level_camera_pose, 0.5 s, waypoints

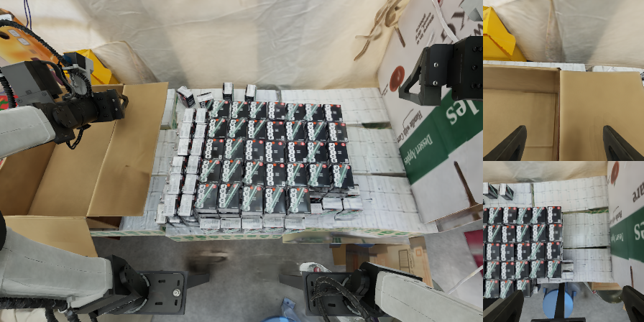R 283 250 230, 1 89 46, 100 0 -3, 94. L -344 457 394, 7 62 78, 99 -11 0, 74. Camera 642, -1 90 43, 100 1 0
R571563307501589546600500497094 L414614348507562578599489500074

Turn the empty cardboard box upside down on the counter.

L414623348507562578599489499075
